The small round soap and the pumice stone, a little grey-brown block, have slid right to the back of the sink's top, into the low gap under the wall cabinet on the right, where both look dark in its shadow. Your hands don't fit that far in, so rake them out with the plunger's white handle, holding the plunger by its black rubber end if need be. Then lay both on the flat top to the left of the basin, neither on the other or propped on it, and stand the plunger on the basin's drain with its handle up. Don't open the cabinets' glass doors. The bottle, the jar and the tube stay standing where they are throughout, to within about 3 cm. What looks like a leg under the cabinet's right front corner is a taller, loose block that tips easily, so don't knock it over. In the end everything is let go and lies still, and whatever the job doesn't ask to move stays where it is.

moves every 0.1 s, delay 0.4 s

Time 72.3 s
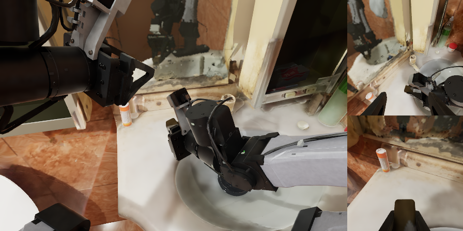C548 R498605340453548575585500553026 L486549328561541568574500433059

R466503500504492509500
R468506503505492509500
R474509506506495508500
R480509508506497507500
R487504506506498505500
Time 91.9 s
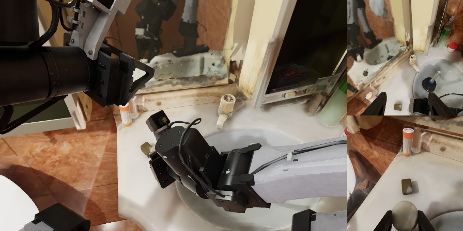C548 R489611325451557566581501559035 L486549328561541568575500433059

R485515501502496503500
R493515501502498501500
R497509500
R502511497501499498500
R504513496500499497500
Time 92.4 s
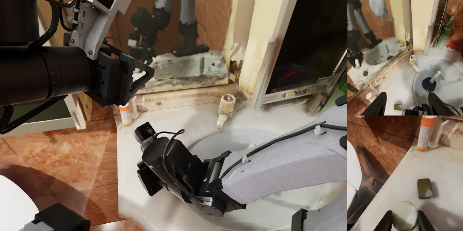C548 R481619324446558561577505564035 L486549328561541568575500433059

R506515495499499495500
R507516495498499495500
R507514495499499495500
R507515495498499495500
R507516494498499494500
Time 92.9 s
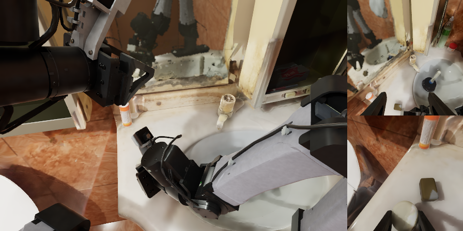C548 R480623324446558561577504564035 L486549328561541568575500433059

R508515495498499494500
R507513495499499495500
R507512495499499495500
R506511495499499496500
R506509496499499496500
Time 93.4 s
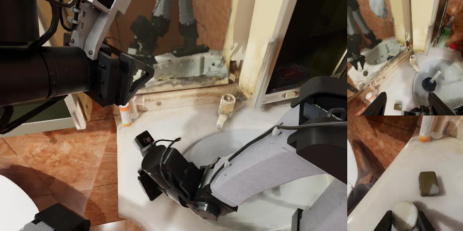C548 R481627324448560561577502564035 L486549328561541568575500433059

R505508496499499496500
R505508496499499497500
R505507496499500497500
R504506497
R501503498
